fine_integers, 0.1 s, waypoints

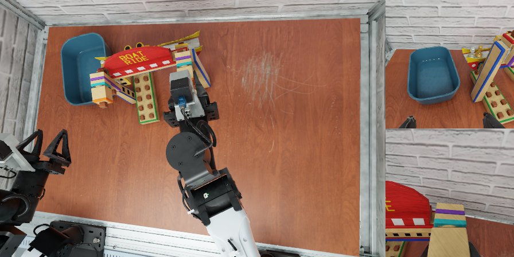R 456 -88 272, 96 24 -17, 24 -97 -2, 31. L 323 245 242, 94 3 -34, 4 -100 0, 61. Camera 318 -181 696, 9 17 -98, 7 -98 -17
45617,-8786,27244,-22717,-2523,-18985,3081,32338,24520,24246,-25599,-525,-17897,6106

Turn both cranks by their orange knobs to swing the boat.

45762,-10306,24190,-23460,-2887,-18264,0,32307,24537,24216,-25617,-531,-17866,6190
